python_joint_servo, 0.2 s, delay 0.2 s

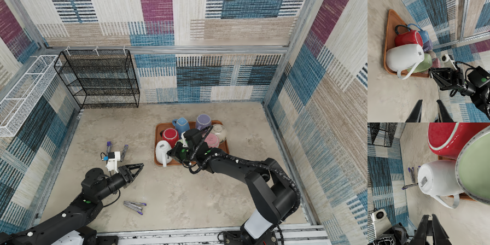R joints 35 92 52 2 -21 64, 324 0 128, 38 72 -57, -12 -58 -81, 7. L joints -23 57 9 35 26 -67, 253 116 152, 64 -75 -19, -11 -34 94, 22. Camera -123 -58 883, 64 -1 -77, -3 -100 -2
right.servo_j([0.613, 1.610, 0.915, 0.037, -0.371, 1.115])
right.gripper.move(0.007)
left.servo_j([-0.406, 0.986, 0.165, 0.610, 0.447, -1.163])
left.gripper.move(0.022)

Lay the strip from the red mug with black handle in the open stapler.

right.servo_j([0.609, 1.534, 0.851, 0.239, -0.418, 1.181])
right.gripper.move(0.004)
left.servo_j([-0.440, 0.967, 0.172, 0.699, 0.443, -1.276])
left.gripper.move(0.021)
